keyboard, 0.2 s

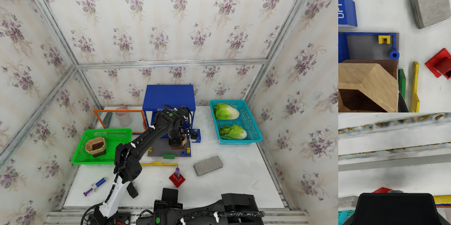R -23 790 122, 4 86 51, -99 -3 12, 76. L 26 717 391, 18 98 -3, -2 -2 -100, 7. Camera 860, -2 75 66, 100 3 0

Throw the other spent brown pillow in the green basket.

R> a3 r8 w5 j4 x10 L> a18 r18 s3 i1 l1 x7
